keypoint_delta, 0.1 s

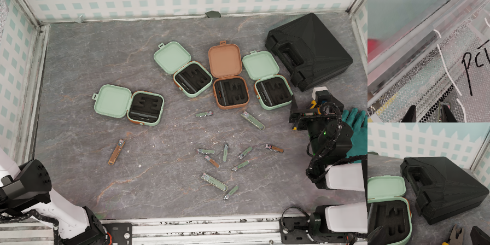R 352 777 385, 3 19 98, 98 -18 1, 91. L -493 482 356, -61 65 45, 67 14 73, 28. Camera 880, -2 93 37, 100 2 0

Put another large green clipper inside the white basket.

R500500500 L509479486492482510498485517
